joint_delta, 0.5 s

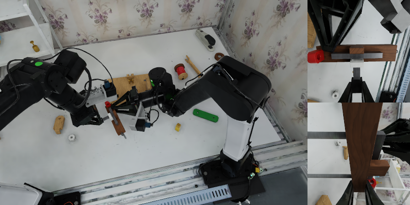R joints 35 106 40 51 -55 -95, 254 45 125, -2 99 -16, 14 16 98, 19. L joints -32 86 73 -70 21 40, 204 103 157, -8 -37 -93, -95 -24 18, 15. Camera -115 -8 712, 52 -12 -84, -21 -98 0

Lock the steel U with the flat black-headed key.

R500499500501500500481 L485514515508499485485
